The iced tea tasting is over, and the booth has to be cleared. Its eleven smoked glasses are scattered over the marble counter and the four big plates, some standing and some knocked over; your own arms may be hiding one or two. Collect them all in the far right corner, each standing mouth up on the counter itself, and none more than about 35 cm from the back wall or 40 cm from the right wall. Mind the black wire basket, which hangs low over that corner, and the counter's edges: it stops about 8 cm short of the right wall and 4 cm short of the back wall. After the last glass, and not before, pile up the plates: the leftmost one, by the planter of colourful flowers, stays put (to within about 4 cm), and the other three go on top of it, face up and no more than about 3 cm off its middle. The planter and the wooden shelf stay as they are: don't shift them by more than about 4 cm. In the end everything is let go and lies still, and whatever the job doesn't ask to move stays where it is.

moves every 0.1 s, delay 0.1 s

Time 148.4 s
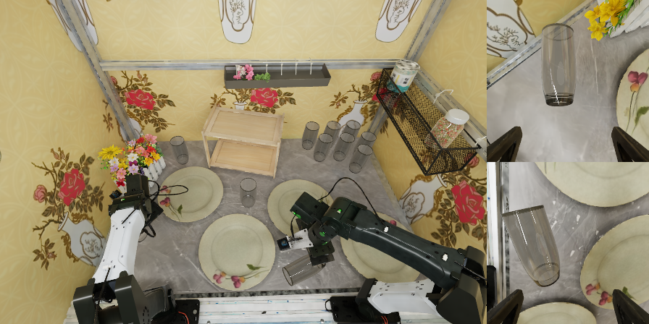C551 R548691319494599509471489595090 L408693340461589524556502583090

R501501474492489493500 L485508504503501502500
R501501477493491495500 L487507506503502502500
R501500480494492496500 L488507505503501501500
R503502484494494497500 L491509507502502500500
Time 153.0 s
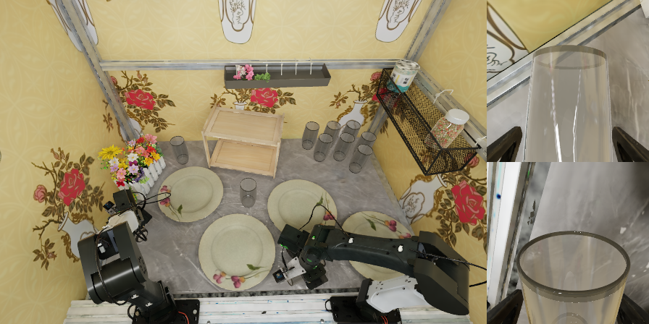C551 R548717310501600500458500591090 L391717348458587526553500585090

R499501502
hold
hold
hold
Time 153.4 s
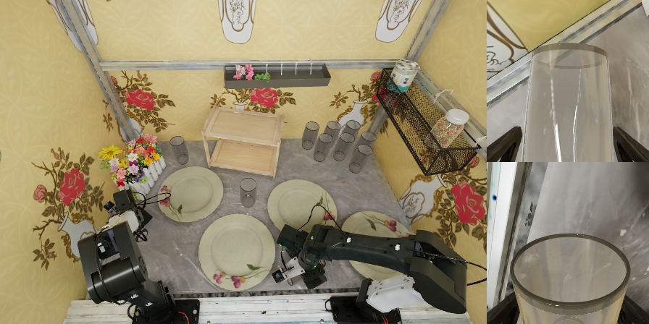C551 R548717310501600500458500591090 L391717348459587526553500585090

hold
R501500501500501500460 L501500500499500500460
R501499501500501500460 L501499500499500500460
R500499501500501500460 L501499500500500500460
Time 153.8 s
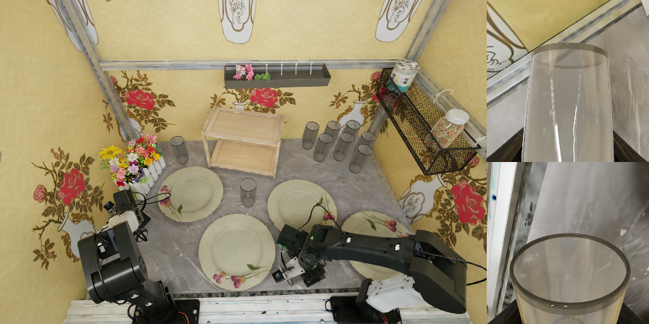C551 R548717310501600500458500591065 L391718348459587526553500585065

R500499500500500500460 L500499499499500500460
R500499500500500500460 L500499499499500500460
R500499500500500500460 L500499499499500500460
R500484500 L500484499
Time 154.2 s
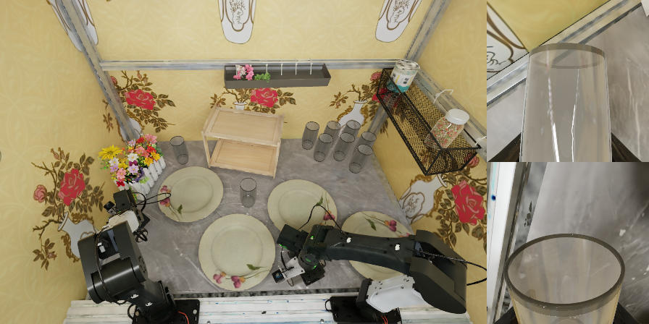C551 R548717310501600500458500591065 L391718348459587526553500585065

R500470500 L500470499
R500471501 L500471500
R498477501 L498473504503500502490
R501488499 L496479506505500502490
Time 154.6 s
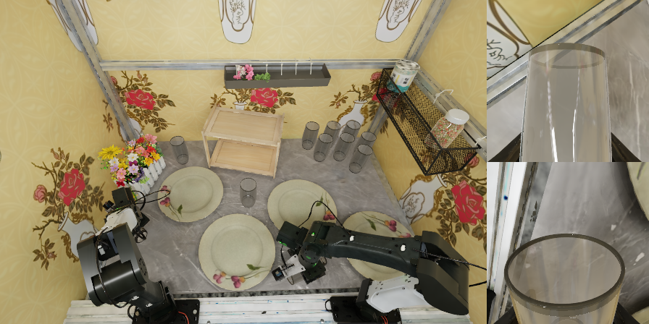C551 R547712310501600500458500591065 L392714346461589522553503585065

R502492498 L496484506504500502490
R500493500 L495483508505500503490
R498493501 L495482510506500503490
R497493502 L495483510506500503490
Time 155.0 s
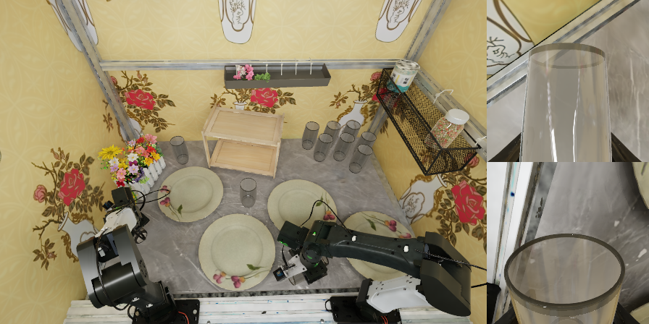C551 R549711309503600499458502591065 L393713346461590521553503585065

R497494502 L496487508505500503490
R498496502 L498494505503500502490
L499499502
L498500502
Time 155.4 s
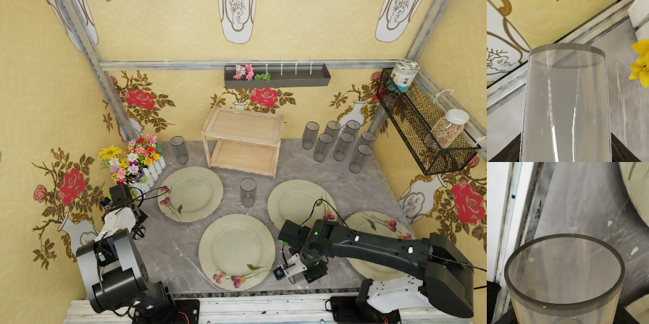C551 R548710310501600500458500591065 L392710347459588525553501585065

L498500501
hold
hold
hold
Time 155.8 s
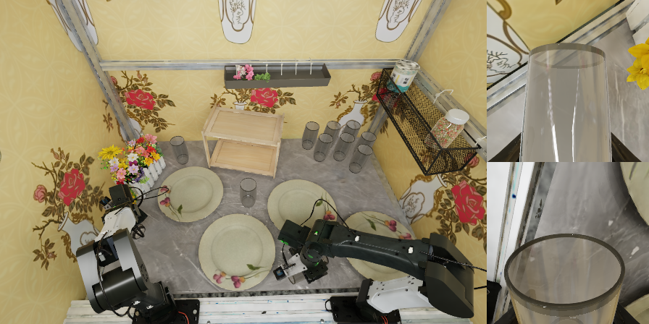C551 R548710310501600500458500591065 L391710348459587526553500585065

L500502499
L500502498
L500502498
L500502498
R502495513503506503490 L510501491498502499490
R505489526505513506490 L518500483496504499490
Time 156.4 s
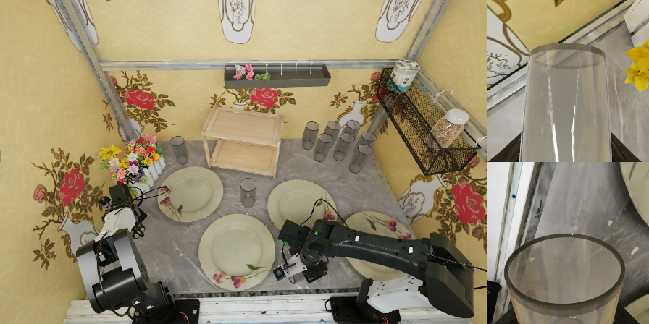C551 R548710310501600500459500591065 L391710348459587526553500585065

R507484538508518509490 L526499476495506498490
R506482542510519511490 L530498474494507498490
R505483542510519511490 L533500475493508498490
R505484542510519511490 L534502476492508497490
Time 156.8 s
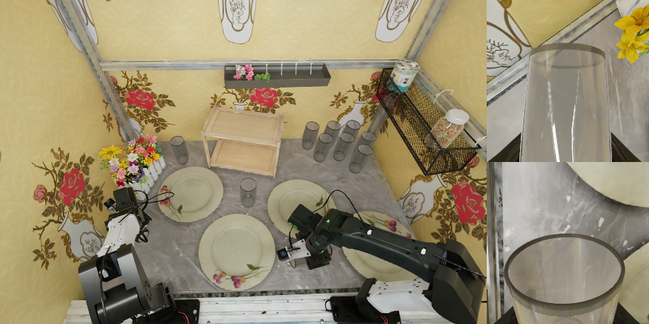C551 R552704322493599508479490597065 L399707343460587529559501580065

R505484544511519511490 L536503478492509497490
R505483545512519513490 L535503480492510497490
R504482546512519514490 L536503482492511497490
R504481547513519515490 L536503483492510497490
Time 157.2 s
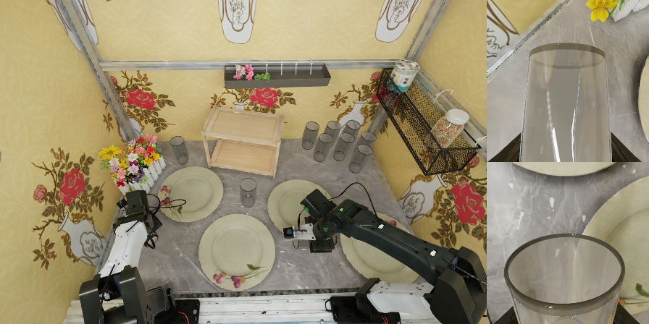C551 R557701334488597519501481598065 L411705341465588531570502572065

R502481548514519516490 L536504485493511497490
R502480550515518517490 L536504485493510497490
R502480551516518518490 L535504485493510498490
R502479553517518518490 L535504486493510498490
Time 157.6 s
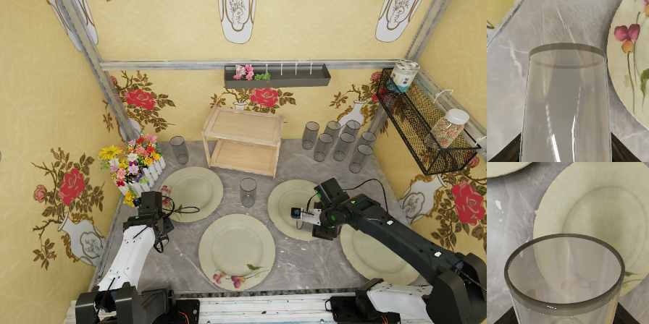C551 R561697346483593531524473593065 L423704340472590534581503559065

R502479554518517519490 L533503486494510498490
R503479554519517519490 L532502487495510498490
R505480555519517519490 L531501487495510499490
R506483555519516519490 L532501488495510499490
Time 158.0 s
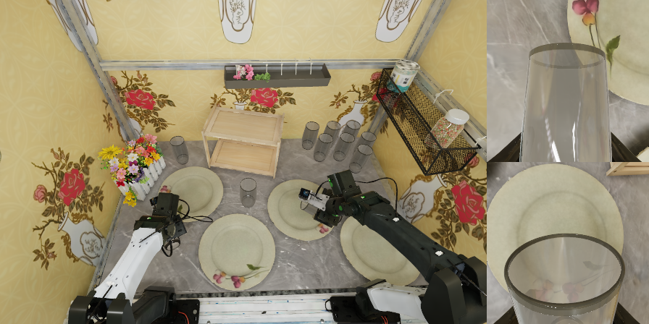C551 R565692359478585548545465582065 L435704339479591537589503545065

R508486554519516519490 L532501489496510499490
R509487553519515520490 L531500490497510499490
R510485553520515520490 L530498491498509499490
R510482555521515520490 L530497492498509500490
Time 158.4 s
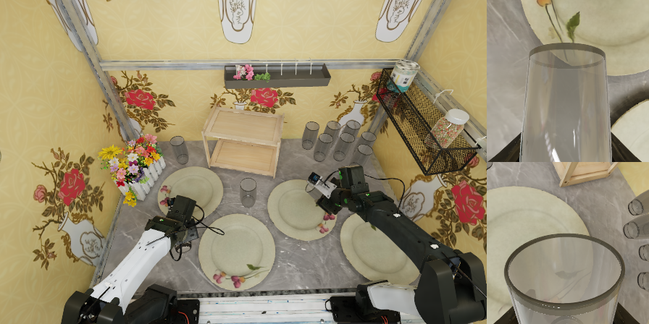C551 R571690372476575562564464568065 L447704337486591538595502530065

R511479555522514520490 L530496492499509500490
R513478555523513520490 L531495493500509500490
R515477554524513520490 L531495494500509500490
R516476554525513519490 L531496495500509500490
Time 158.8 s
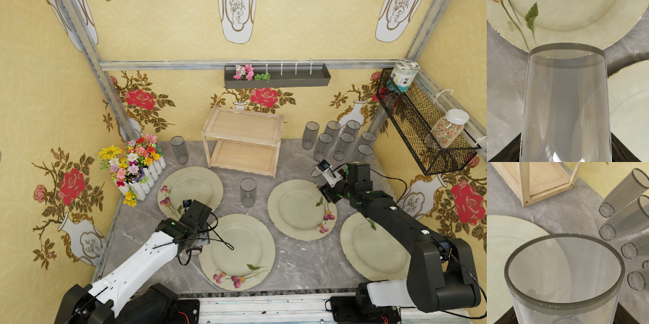C551 R577689385477563575580468551065 L458704335493591541599501515065

R517476553526512519490 L531497496500509501490
R519476553527512519490 L532497496501509501490
R515476542524509515490 L524496499501505500490
R516477540524509515490 L525496500502505499490
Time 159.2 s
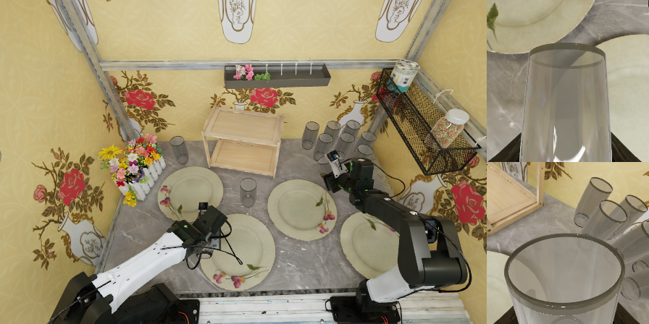C551 R583690398481549585590474535065 L469704332498591541600501501065

R518477540526509515490 L528496499503506500490
R516478535524508513490 L524497499503505500490
R520480536524509514490 L527497498503506499490
R522477538527509514490 L528497499503506499490
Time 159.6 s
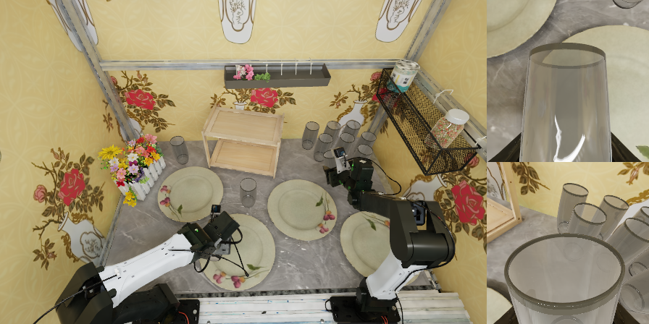C551 R588693406485539591596482524065 L477703331503590544600501491065

R520473534526508512490 L524497500503505500490
R523474536527509512490 L528500499503506500490
R524472536529510512490 L528503499504506500490
R520469533528508510490 L523503501503504500490
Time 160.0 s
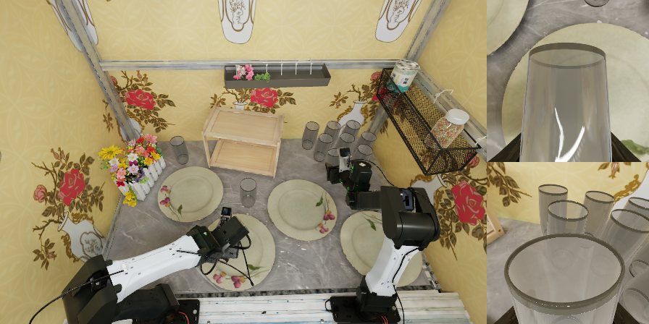C551 R594698415489528595599492514065 L485704329507589545598501482065

R519474525525507508490 L520505501503503499490
R516474519524506507490 L516506503503501499490
R513478516523505505490 L511511503
R510484512520504504490 L506516502
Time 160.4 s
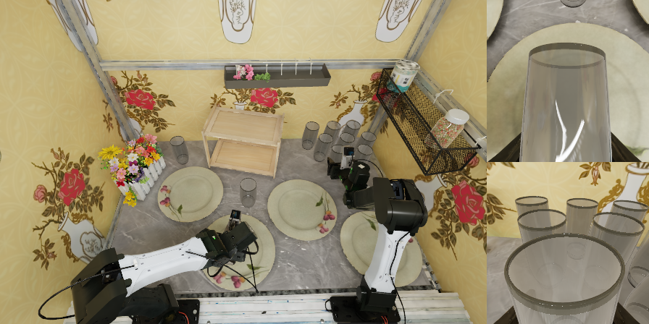C551 R598700422493518598600498507065 L491706329511587547597500476065

R507487508517503503490 L500518501
R507485506516503502490 L497519500
R506485505515503502490 L498516500
R505488503513502501490 L498514500
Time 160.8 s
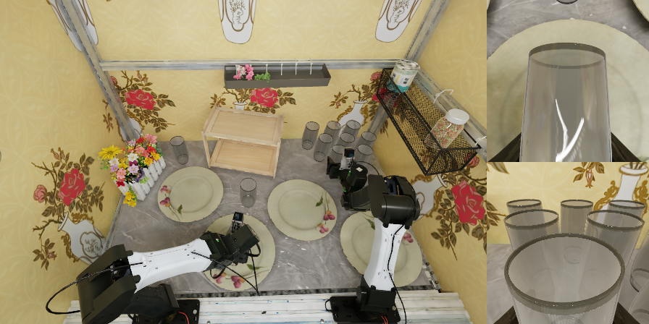C551 R599702424495512599600500505065 L492710329511587548597500476065

R505491501511502501490 L498513500
R504494500510502500490 L497513499
R504497500509502500490 L496514499
R504498500508502500490 L495513499
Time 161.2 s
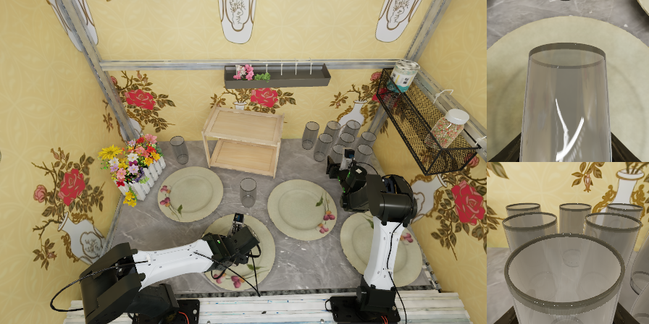C551 R599703424495509600600500505065 L492712330512587548597499476065

R504498499507502501490 L495511499
R503498498506501501490 L495509499
R503498498506501501490 L495508499
R503498498506501501490 L495508499499499503490
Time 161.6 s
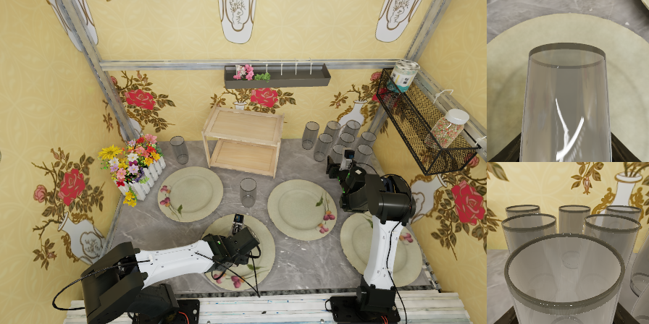C551 R600703425495507600600500505065 L492713330513587548597499476065

R503498498506501501490 L494508498499499503490
R503498498505501500490 L494507498499499503490
R503498498503501500490 L496504499
R503498498 L498501500
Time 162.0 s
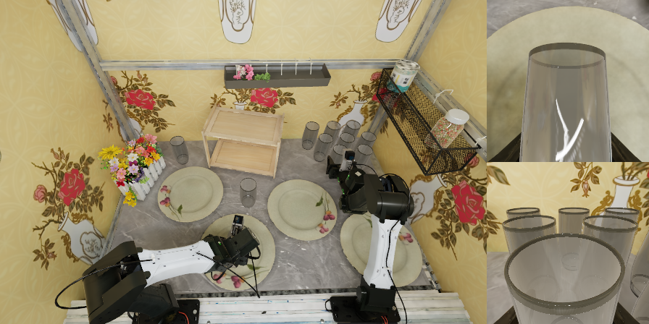C551 R600703424496503600600500504065 L491714329510587548597501477065

R502498498
R501498499
R501498499
R500498499
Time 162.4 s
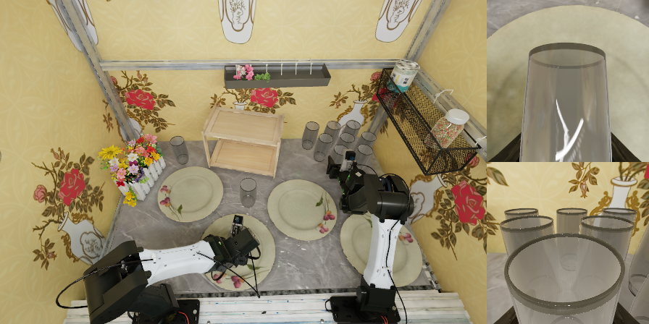C551 R600703424496503600600501504065 L491715329510587548597501477065

R500498499
R500498499
R499498499
hold
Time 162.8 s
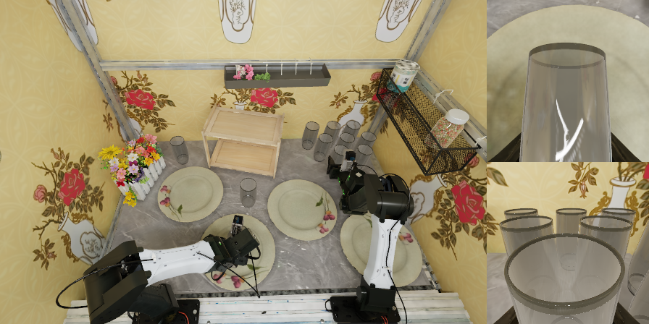C551 R601703424497503600600500503065 L491715329510587548597501477065

hold
hold
hold
R499498500500500500527 L501499500500500499526
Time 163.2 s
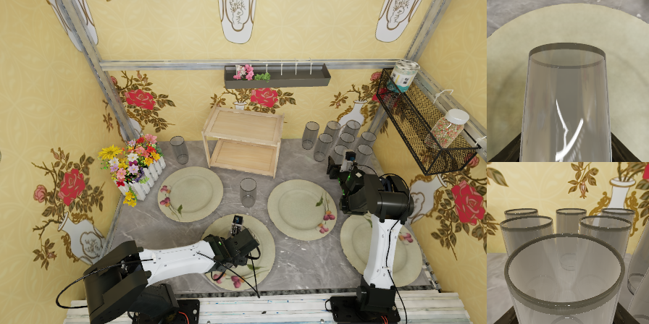C551 R601703424497503600600500503065 L491715329509587548597502477065

R499498500500500500527 L501499500500500499526
R499498500500500500524 L501499500500500499523
hold
R500503489 L500486492
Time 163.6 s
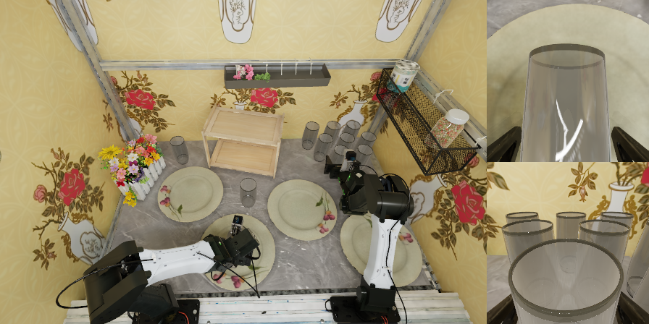C551 R601701424497501600600500503090 L491715329509587548597502478090

R500503477 L498473485
R500501470 L496463480
R501491471 L491460480
R501485473504499500500 L484463480498498503500
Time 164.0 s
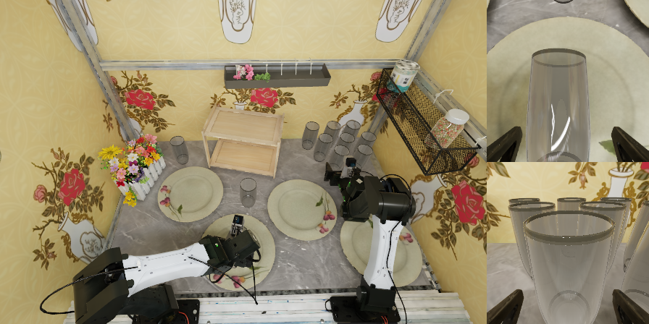C551 R601706415497507600600501503090 L493704325515585550597497476090

R497483472503498499500 L474469485497498505500
R493485470501496499500 L469471490497498505500
R480485472499491499500 L465474496498498504500
R469485474498487499500 L464476501498499503500
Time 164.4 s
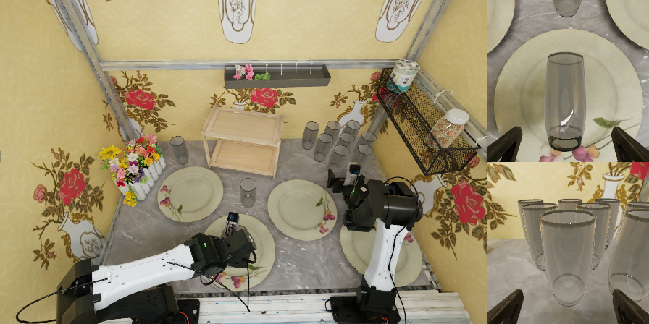C551 R600703405496507600600501504090 L487693323514585550598497478090

R461488476497484498500 L466477503498500503500
R455493477496482498500 L469479502498502503500
R451500479494480498500 L471479501498504502500
R450503479494480498500 L472480501498504502500
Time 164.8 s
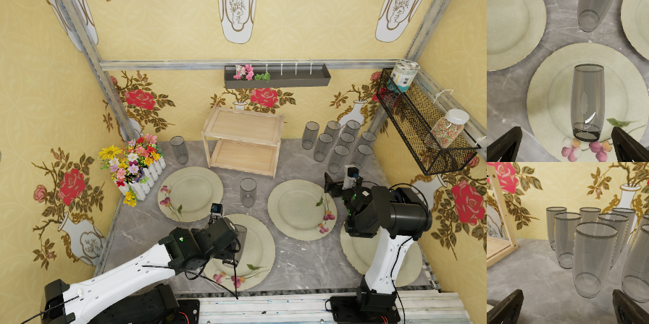C551 R589698398483507598598500517090 L477684326512584553598496483090

R450504479494480498500 L472480501499504501500
R450504478494479498500 L474479501500505501500
R451503478494479498500 L475480500500505501500
R452503477494479498500 L476479500500505500500
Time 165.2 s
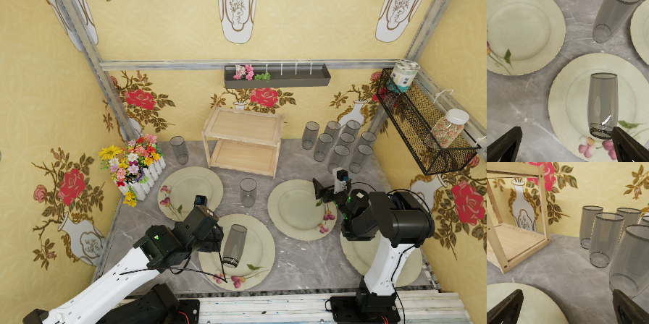C551 R575696392465510593594499535090 L466677329511582556599496486090

R451504476494479498500 L477479500501505500500
R451505475494479498500 L478479500501506500500
R465507482494485498500 L488486498500507500500
R466507481495485498500 L490485498501507500500
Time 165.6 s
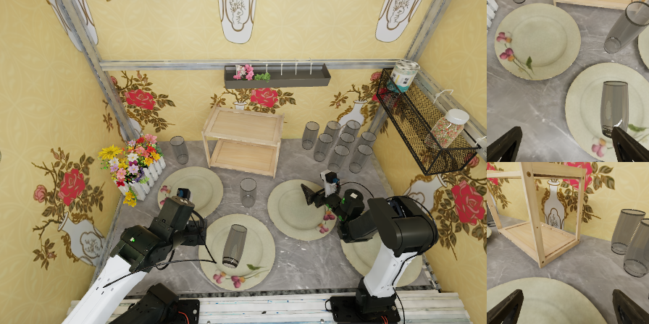C551 R562695386448512585585498552090 L457669331509580559599496490090

R464507479495484498500 L488483498502506499500
R456505475495481498500 L482478500504504499500
R467504480495485499500 L489482499503505499500
R468504480496485499500 L491482499504506499500
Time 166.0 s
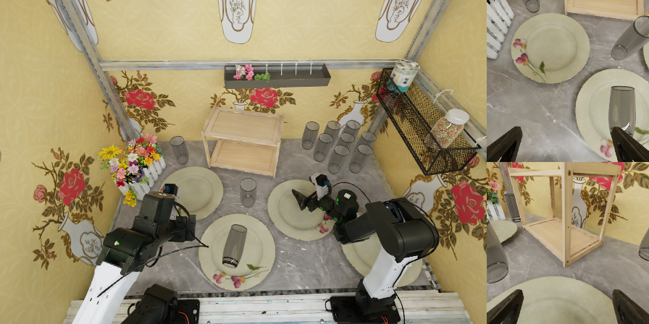C551 R551694381437514576577498564090 L449664331507577563600497493090

R465505478495484498500 L490481500504506499500
R458504475495481498500 L483477502506503499500
R466503480496484498500 L492482501505505499500
R467501483497485499500 L495481501506506499500
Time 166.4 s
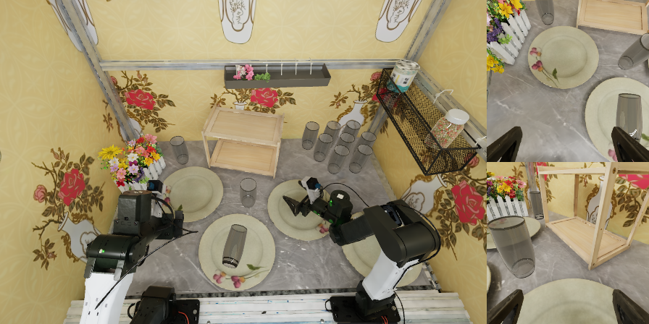C551 R541695374427516566567500574090 L441658332503574568600498498090

R463500485497485499500 L493480501506506499500
R458498483498483499500 L486475502508503499500
R461499484498484499500 L490477503508504500500
R468503490497488499500 L496481504507507500500
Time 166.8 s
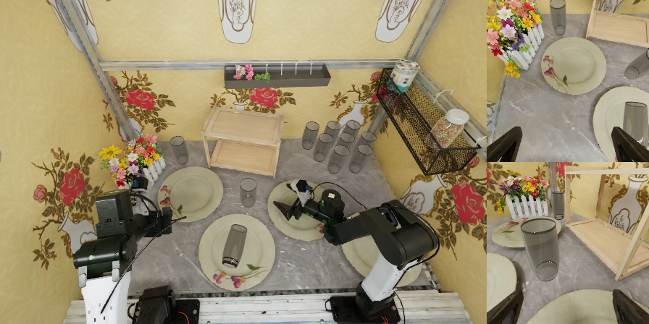C551 R530693370419516556556499583090 L435651331499569572600499502090

R473506495497491498500 L499485504506507499500
R474508497496492498500 L498485505505506499500
R480511498496494498500 L502488504505507499500
R484512499496496498500 L503489504504507499500
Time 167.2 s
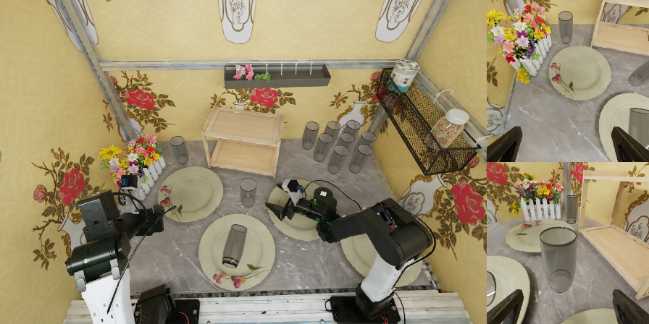C551 R523692369415516550551499586090 L432648332498566575600500502090

R487512501496497498500 L503491504504506499500
R487511503496498498500 L503490504504505499500
R487509505497498498500 L503490504504505499500
R487510505496498498500 L502490504504505499500
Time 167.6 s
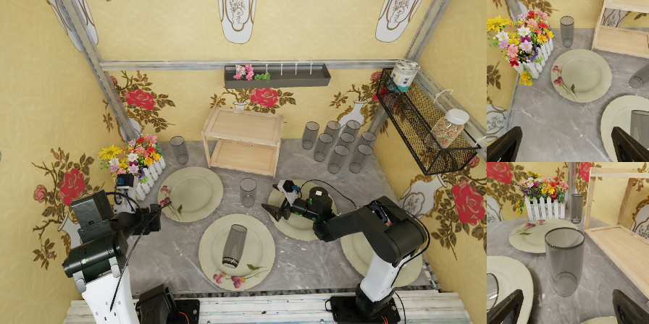C551 R520693369414516548549499587090 L430646331498564577600501503090

R488511504496498498500 L501490505504505499500
R490512503496499498500 L503492505504505498500
R493511502496499498500 L505494504503506498500
R495510501496499498500 L507495504503506498500
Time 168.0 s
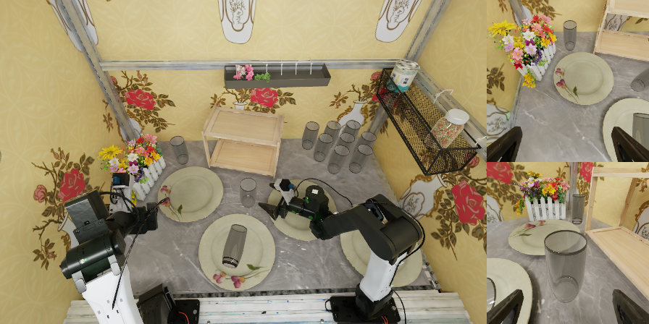C551 R518694370414516548548499588090 L429645332497563578600501503090

R496509502497499498500 L507495504503506499500
R496509501497499498500 L507496504502505499500
R496509501497499499500 L507496504502505499500
R496508500497499499500 L505496504502504499500
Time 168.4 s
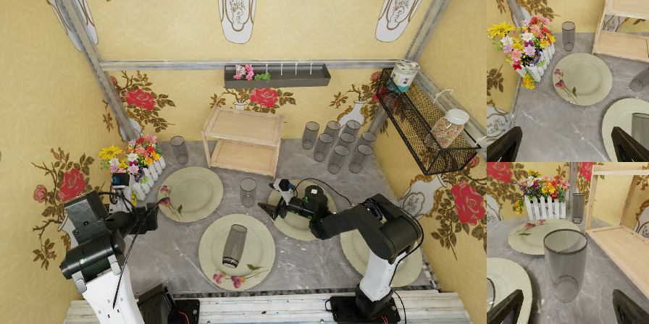C551 R518695371414517547548500588090 L429645332498562578600500502090

R497506500 L503496503502503499500
R498502500 L502497502
L501498501
hold
